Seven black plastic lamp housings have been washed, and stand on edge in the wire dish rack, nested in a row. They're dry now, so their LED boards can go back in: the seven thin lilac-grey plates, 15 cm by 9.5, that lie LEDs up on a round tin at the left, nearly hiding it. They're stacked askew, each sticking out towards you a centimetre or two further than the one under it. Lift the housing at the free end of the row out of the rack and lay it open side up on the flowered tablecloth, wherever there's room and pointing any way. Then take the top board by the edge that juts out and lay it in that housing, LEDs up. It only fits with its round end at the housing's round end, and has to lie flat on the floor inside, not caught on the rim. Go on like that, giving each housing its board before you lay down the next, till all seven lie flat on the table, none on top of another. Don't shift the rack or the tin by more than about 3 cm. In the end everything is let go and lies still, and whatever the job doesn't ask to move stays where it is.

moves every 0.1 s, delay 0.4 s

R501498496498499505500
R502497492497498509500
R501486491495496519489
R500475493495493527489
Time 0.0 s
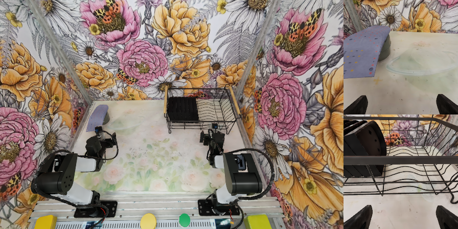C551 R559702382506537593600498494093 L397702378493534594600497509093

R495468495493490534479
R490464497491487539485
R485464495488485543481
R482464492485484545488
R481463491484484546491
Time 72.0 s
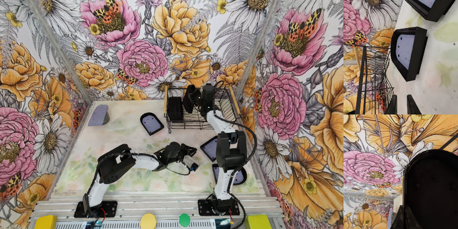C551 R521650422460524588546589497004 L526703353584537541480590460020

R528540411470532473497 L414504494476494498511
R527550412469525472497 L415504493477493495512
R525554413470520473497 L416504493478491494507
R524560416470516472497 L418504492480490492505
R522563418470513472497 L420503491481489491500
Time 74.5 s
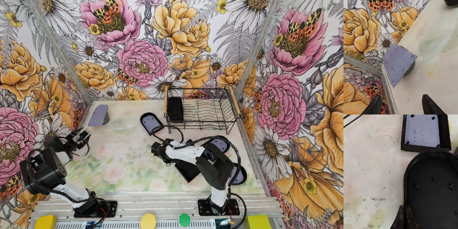C551 R519707341550579536563495422003 L367694378525526593559572464055

R511489495497500493497 L502498500503502505500
R511489495497500493497 L502500499501501503500
R511489495497500493497 L502503498
R511489495497500493497 L503504497
R512490494497500493497 L503504497
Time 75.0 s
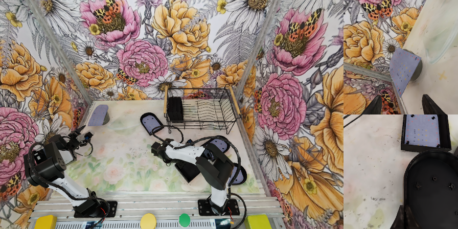C551 R519707341550579536563495422003 L369694382525520595546583470055

R513492493496500492497 L503504497
R513494493497500493497 L503504497
R511494494497500494497 L503504497
R511495495497500494497 L503504497
R511495495497500494497 L503504497
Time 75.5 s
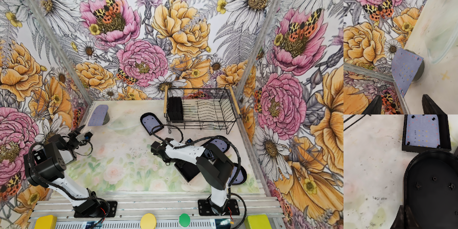C551 R519706341551579535563494422003 L368694382525519595546584470055

R511495495497500494497 L503504497
R511495495497500494497 L503504497
R511495495497500494497 L502504497
R509495495498500495497 L502502498
R507496497499500496497
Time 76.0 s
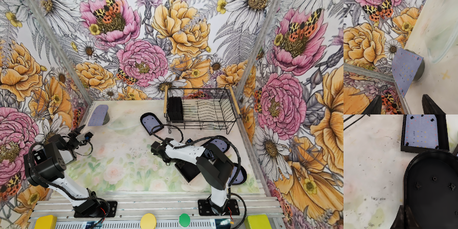C551 R519706341551579535563494422003 L368694382525520595544585471055

R505497499
R503497500
R503498500
R503498500
R502498501
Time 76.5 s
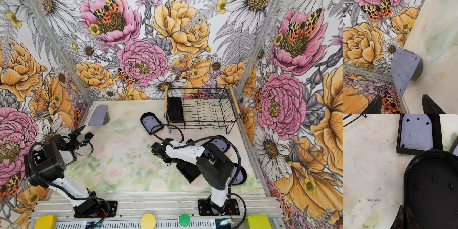C551 R521705340554578533563490423003 L369694382525520595544585470055

R502498501
R502498501
R502498501
R502498501
R502498500
R502498500
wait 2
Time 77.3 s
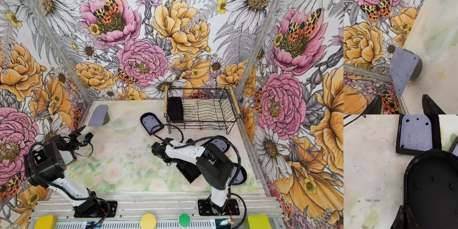C551 R521705340554577533563489423003 L369695382526521594545584469055

hold
hold
hold
hold
R501510500502501501497 L501502504502501504500
R501521499504501503497 L501504507504502507500
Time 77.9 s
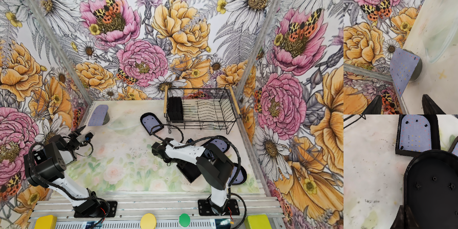C551 R522705340555577534562489423003 L369695382526521594545584470055

R501527499504501503497 L501507513508502514500
R499529500503501503497 L501511519512503519500
R495524502503500504497 L501513524514502523500
R495523502502500503497 L498509526516501525500
R497518501 L495498526517500525500
R497514501 L493493524517499523500
R496507501 L492494520514498520500
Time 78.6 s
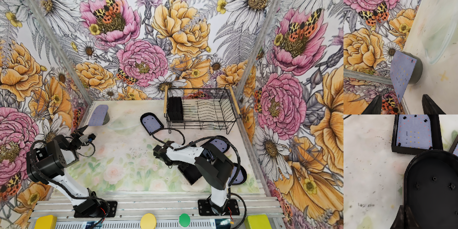C551 R523711339554576535561492421003 L372699385528518594534590472055

R495503501 L493497517512498517500
R495503501 L494500515510498515500
R495503501 L495501515509498513500
R497504500 L495501512507497510500
R498504499 L494500509505497507500
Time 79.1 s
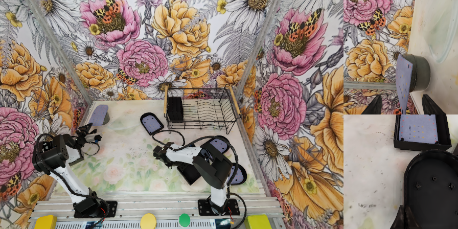C551 R522713340554577535561494421003 L372700391528511596512598485055

R498504499 L493500507504497505500
R498504499 L494501506503498503500
R498504499 L494502506502498503500
R498504499 L494502506502498502500
R498503499 L494502506502498502500
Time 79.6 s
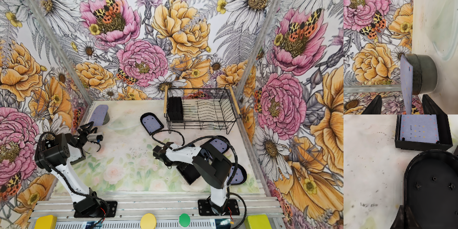C551 R522713340553577536561494421003 L373700393527508596503600491055

R498503500 L494502506502498502500
R499502500 L494502506502498502500
L494502506502498502500
L495502505502498502500
L497502503
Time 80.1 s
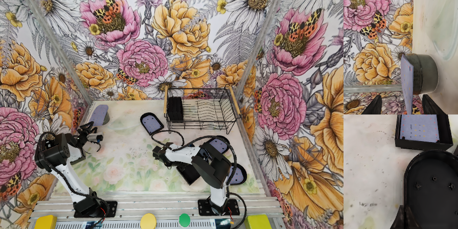C551 R522713340554577535562493421003 L373699393527508596503600491055

L498501501
hold
hold
hold
hold
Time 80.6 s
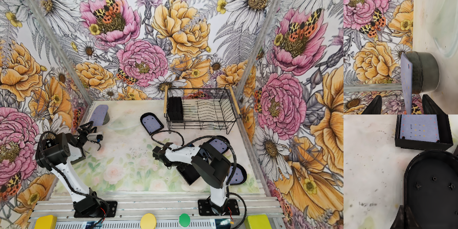C551 R522714340554577535562493421003 L371700395525507596501600492055

R499501500500500501519 L499501501500500500460
R499501500500500501519 L500500501500500500460
R500501500500500501514 L500500501500500500463
L500500500500500500483
hold
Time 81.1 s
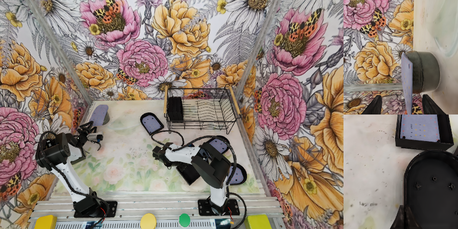C551 R521714340553577536562494421007 L371700395525507597501600493037

hold
hold
hold
R497491496499500502500 L500486500502500499498
R493482493499501503500 L500473499504500499498
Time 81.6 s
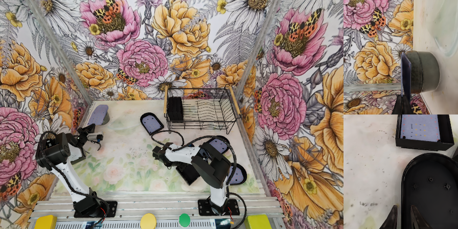C551 R521714340553577536562494421021 L371700395525507597501600493002

R491468492499501503500 L500466492505500497498
R489456491499502503500 L501460484506501497498
R492450503496501512500 L523465476502503494498
R498450514493499520500 L543475471497505492498
R503455526494497530516 L566483467494508492498
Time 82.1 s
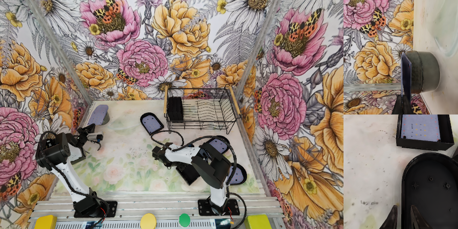C551 R520711340552577536562495422021 L371698395525506597502600494002

R503459535497496536516 L579489468493511493498
R498469538501492539519 L581496466491511494498
R491474542505488541511 L577501465490510494498
R488471547512484541513 L574504463491510496498
R487465551518482541508 L573505462491511497498
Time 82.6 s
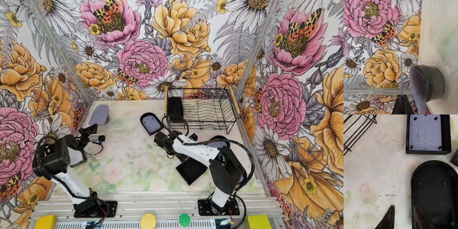C551 R521694347533588534559509419036 L389689385533505594507599492002

R486455555525479539500 L571507461492511498498
R486446558531478538500 L569506461492512499498
R489445557534476534500 L568506459493512500498
R492444555536475530500 L566506458493512501498
R495441552539473526500 L565500458495513501498
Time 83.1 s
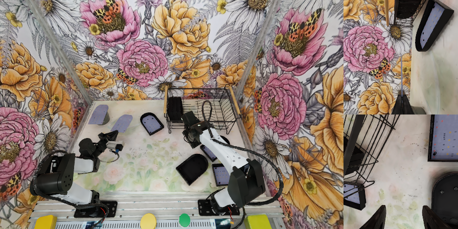C551 R526686363490590542551541425054 L424689371553512584506598482002

R496438550542472523500 L564495461497512501498
R497437551545471519500 L562495458497512502498
R497435552547470516500 L561494455498512502498
R492448552543472511500 L560494454498511503498
R488457551540475508500 L559494454499511504498
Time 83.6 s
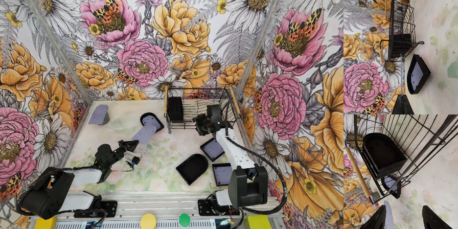C551 R531674381454564562541577451054 L457688353573517567499597477002

R480467549533481505500 L558494453500510504498
R476475547527487503500 L558496453500509505498
R477478538521491502500 L555497456502508504498
R476479531517494501500 L553494460504506502498
R483475520515495501500 L544500474504503501498
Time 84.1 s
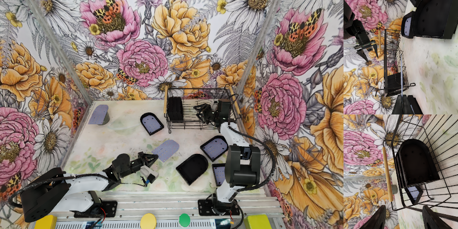C551 R532672402433536565534593484054 L485688330586523545486597478002

R491470513515497501500 L538505484504501500498
R496477507512497501500 L526510501503499498498
R497485503509497501500 L519508512502499495498
R496487502508497501500 L511495512502499493498
R496486502508497501500 L508483510503499491498
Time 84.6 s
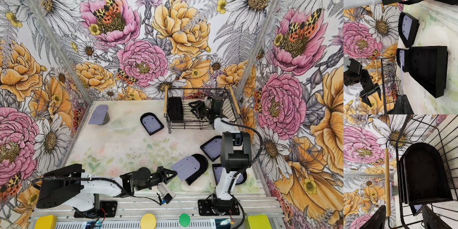C551 R526676411430532564534594491054 L507693311590530532474595483002

R496486502508497501500 L507474505503500490498
R496486502509497501500 L507475503503501491498
R496486502509497502500 L505479503502501492498
R496485502509497502500 L504481503502501493498
R496484503509497501500 L504482502501501493498
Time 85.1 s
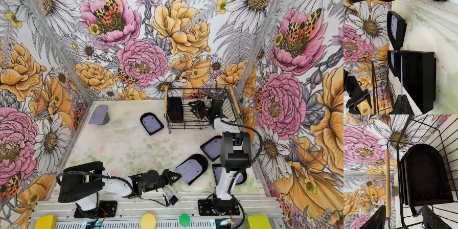C551 R526676411430531564534594492054 L510701313588532534472594483002

R496483503509497501500 L504483502501501494498
R496483503509497501500 L504483502501501494498
R496483502509496501500 L504483502501501494498
R496483502509496501500 L504483502501501494498
R496483502509496501500 L504483502501501494498
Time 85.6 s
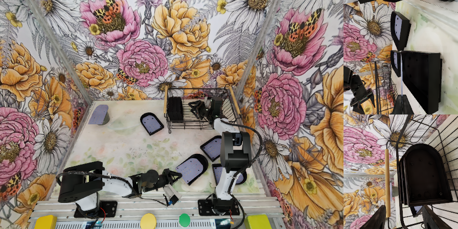C551 R526677411430531564534594491054 L511699313589531534473595483002

R496483502509496501500 L504483502501501494498
R496483502509496501500 L503484502501500494498
R496484502508496501500 L503486502501500495498
R496486502507497501500 L501490501501500497498
R498489502505498501500 L501492501
R498491502504498500500 L500493500
R498492501504499500500 L500493500
R499493502504499500500 L500493500
R499493502504499500500 L500493501
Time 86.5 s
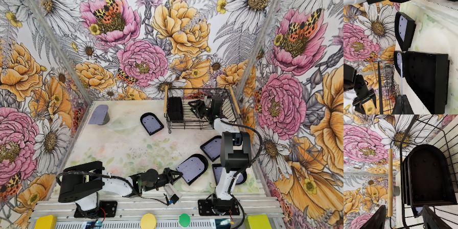C551 R525675411429528564533594496054 L511697314590528534476596484002

R499493501503499500500 L500493501
R499494501503499500500 L500493500
R499494501 L500493500
R499494501 L500493500
R499494501 L500493500
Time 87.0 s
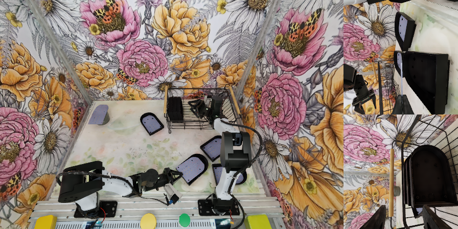C551 R525674411429527564533594497054 L511697314590528534476596484002

R499494501 L500493500
R499495501 L500494500
R499495501 L500495500
R499496501 L500498500
R499497501
R499497501
R499497501
R500497501
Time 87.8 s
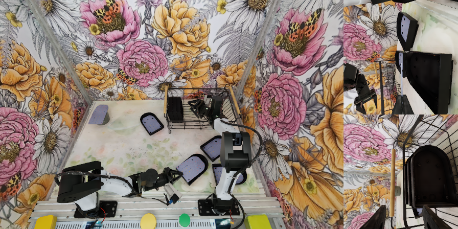C551 R525673412428526564533594498054 L511696314590527534478596484002

R500498501
R500498501
R500498501
R500498501
R500498501
R500498501
R497496510502501500500 L502507504500500499498
R495495520504502499500 L503514507
R487505530504502499500 L505524511500501498498
R481518534502502500500 L506536513
R476527536 L508537512
R474529536499503501500 L511530509
R477518531500504501500 L512521507
R481508525501505501500 L511518506
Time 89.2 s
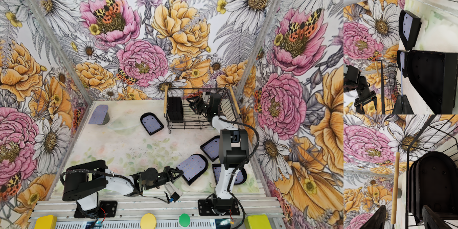C551 R521673419427523565534594504054 L513700317591525535480597484002

R485501518501505501500 L505516503
R487500514501505501500 L501515501
R493501510500504501500 L499513499
R498503507499504500500 L499513499
R501512501496502500500 L499515499
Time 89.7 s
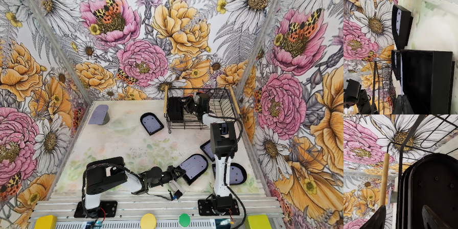C551 R510682429427524564534594504054 L517706321591523534481597485002

R501518496494501500500 L498515499499500503498
R501518496495501501500 L498516499499500503498
R501518496495501501500 L498516499499501503498
R501518496495501500500 L498515499499500503498
R501517497495501500500 L498516499499500503498
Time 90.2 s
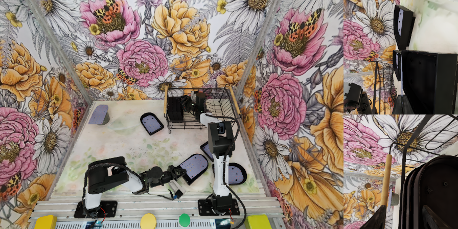C551 R508682430427523565534594505054 L517706321592522534482597486002

R501516497495501500500 L498516499499500503498
R501516497495501500500 L498516499499500503498
R501516497495501500500 L498516499499500503498
R501516497495501500500 L498516499499500503498
R501516497495501500500 L498515499499500503498
R501516497495501500500 L498511499499500503498
R501512498496501501500 L498507499
R500507499497501501500 L498505499
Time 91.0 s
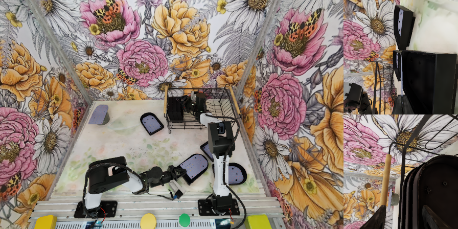C551 R508683430427523565534594505054 L517707321592521534482597486002

L498505499
R500498500 L498506499
R500498500 L498506499
R500498500 L498505499
R500498500 L498505499
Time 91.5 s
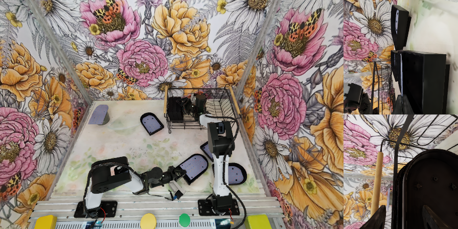C551 R508687429427526564533594500054 L517708321591522534481597486002

R500498500 L498505499
R500497500 L498505499
R500497501 L498505499
R500496501 L498505499
R500496501 L498505499
R500496501501500499460 L498505499499500502514
R500496501501500499460 L498505499499500502508
R500496501501500500465 L498505499499500502505
R500496501501500500485 L498505499
R500498501 L498505500
R501498500 L498505500
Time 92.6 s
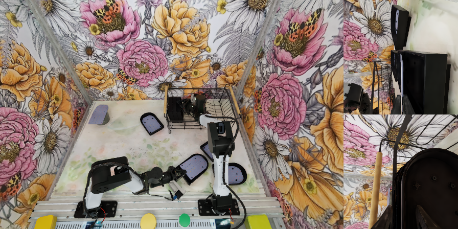C551 R508687429427526564533594499015 L517708321591522534481597486012

R501498500 L499504499
R512485501503501499497 L493504497496500504500
R523472501505501499497 L488505494492499506500
R526457500509500496497 L491497492490500507500
R527443499513499494497 L498486491490500506500
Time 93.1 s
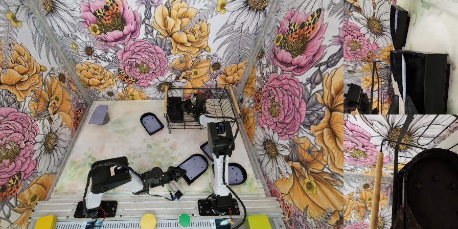C551 R508687429427525564533595500004 L517709321591523534481597485010

R509427493520498485497 L490485488488498505500
R487411487527496477497 L479487486486496505500
R469402480532494471497 L461491496483495505500
R458401476534493468497 L445498509480495507500
R459413473533493467497 L432505524476493507512
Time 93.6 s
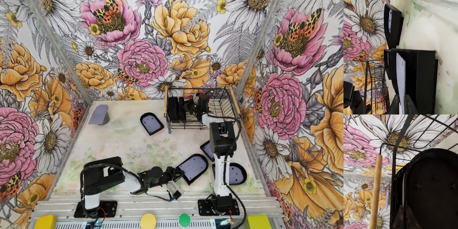C551 R514685429429528565538593501004 L514708319589533532473594477010

R465426474530495466497 L425509531473493507512
R468440475528496465497 L423512527472493505521
R467446475527496464497 L424514521471494503514
R462455473526495463497 L426513517471493500520
R458460472525493463497 L428510515472492497513
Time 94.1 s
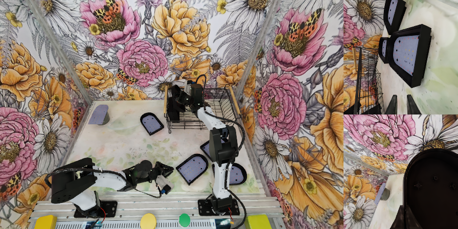C551 R497659422431531566564568535004 L493703327583543534474586455021

R453467470524492464497 L431501517475491493515
R450476470523492464497 L433492519478490490509
R446499471518492465497 L434490518480488487505
R443517471513493465497 L435487519482487485500
R447534471506495469497 L435485517486486484500
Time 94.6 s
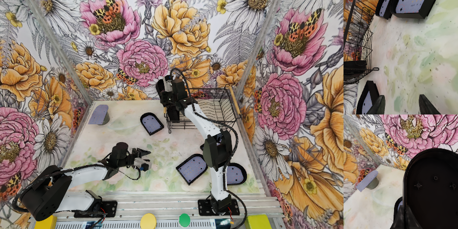C551 R475648411437540567578524558004 L460705344576551540491569428050

R452540472502497474497 L435484516488486484500
R460546472496501480497 L434484516492486484500
R466548474493504485497 L433482516495486484500
R470552475490508490497 L432481517499487486500
R473556474488510493497 L431480517502488487500
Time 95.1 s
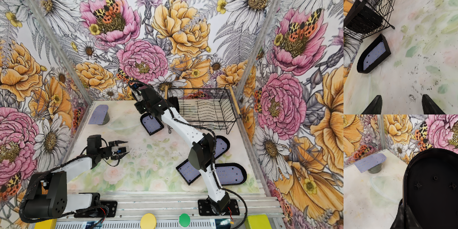C551 R446657395444554563568487572004 L427701357569549554525554420055

R478552478489511496497 L429479520507490491500
R482547482491511498497 L427479522512491495500
R488538490494511500497 L435482523515495500500
R490531497497510501497 L442484524519497505500
R495517503500508503497 L458488524520501509500
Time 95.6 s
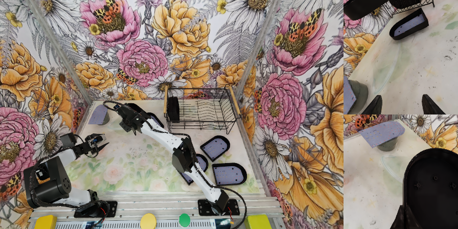C551 R429685382456572554566485574004 L393696368556540572553550431055

R497508506502506505497 L469491522521504512500
R499498507504504505497 L488499519519506513500
R499485507505504506497 L499505516518507513500
R498481505503502505497 L506506514516507513500
R499487501500501503497 L510507512513506512500
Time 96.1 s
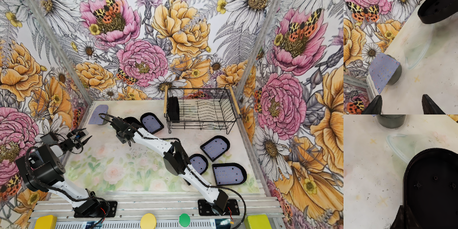C551 R426704377463578550571489570004 L369695377546530583555564446055

R500486501 L511504507509505508500
R500485501 L508501502506504505500
R500485501 L502495503504502504500
R500485501 L499492505504502503500
R500485502 L499493505502502502500
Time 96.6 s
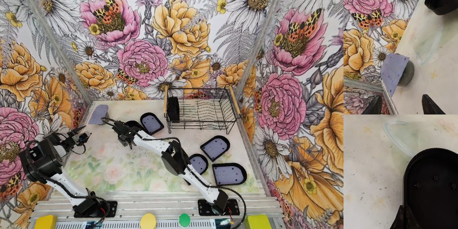C551 R426709376464579549571489570004 L368697383546523586541581457055

R500485502 L500494504
R499487502 L501497503
R500490502 L502500501
R500490502 L502500501
R500490502 L502500501
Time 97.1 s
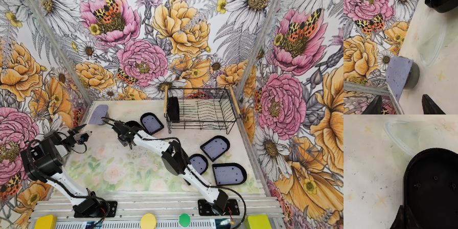C551 R426708376464579549571490569004 L367695385545520587536585461055

R500490502 L503500501
R500490502 L502500501
R500490502 L502500501
R500490502 L502501500
R500490502 L502501500
R500490502 L503501500
R500491502 L503501500
R500492502 L503501500
R500493501 L502501500
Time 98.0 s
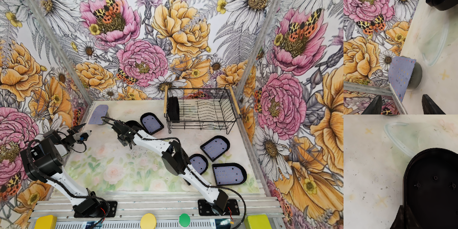C551 R426708376464580549571490569004 L367695385545520587535585462055

R500493501 L502501500
R501494501 L502501500
R501494501 L502501499
R500494501 L502501499
R501494501 L502501499
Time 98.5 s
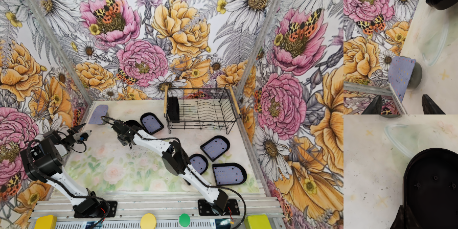C551 R426707376464579549572490569004 L367695385545520587535585462055

R501494501 L502501500
R500494501 L502501500
R500494501 L502501500
R501494501 L502501499
R500494501 L502501499
R500495501 L502501499
R499495499501499503497 L503501504503502502500
